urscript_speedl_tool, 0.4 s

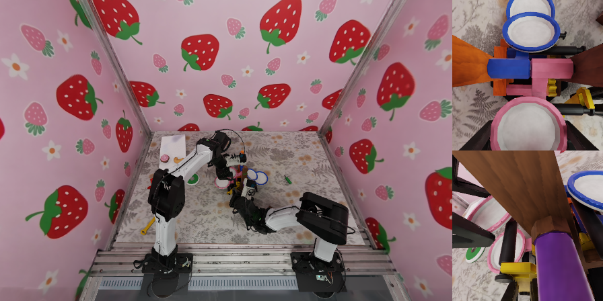R 40 806 408, -30 36 88, 86 50 9, 13. L 13 759 480, 43 90 4, 11 0 -99, 69. Camera 886, -1 78 63, 100 1 0

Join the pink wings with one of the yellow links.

speedl(in_tool([0.000, -0.008, 0.000, -0.06, -0.01, -0.14]), a=5) # right
rq_move(255) # right
speedl(in_tool([0.000, 0.000, 0.000, 0.00, 0.00, 0.00]), a=5) # left
rq_move(181) # left
